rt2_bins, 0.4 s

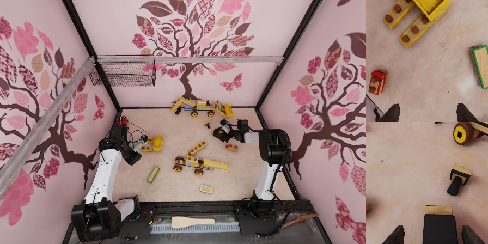R 465 -189 49, 49 72 -49, 83 -56 0, 59. L 251 316 160, 34 -6 -94, -70 -69 -21, 59. Camera -123 63 887, 63 -1 -77, -2 -100 0

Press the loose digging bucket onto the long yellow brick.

0 130 133 122 129 130 128 90 128 128 128 128 128 128 92
